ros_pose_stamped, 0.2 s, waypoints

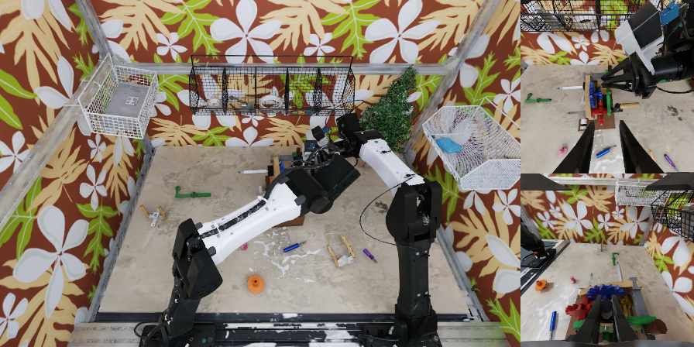R 461 -41 244, -4 96 -27, 100 5 2, 14. L 352 -43 294, 83 1 -56, 0 -100 -2, 30. Camera -125 85 874, 64 -1 -77, -1 -100 0
right_pose: {position: {x: 0.4606, y: -0.0411, z: 0.2438}, orientation: {x: -0.544, y: -0.580, z: -0.423, w: 0.434}}
right_gripper: {position: 0.0139}
left_pose: {position: {x: 0.3520, y: -0.0428, z: 0.2938}, orientation: {x: -0.883, y: 0.004, z: -0.469, w: 0.009}}
left_gripper: {position: 0.0298}

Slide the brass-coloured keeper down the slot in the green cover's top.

right_pose: {position: {x: 0.4606, y: -0.0431, z: 0.2238}, orientation: {x: -0.540, y: -0.578, z: -0.423, w: 0.442}}
right_gripper: {position: 0.0000}
left_pose: {position: {x: 0.3520, y: -0.0427, z: 0.2938}, orientation: {x: -0.884, y: 0.002, z: -0.467, w: 0.010}}
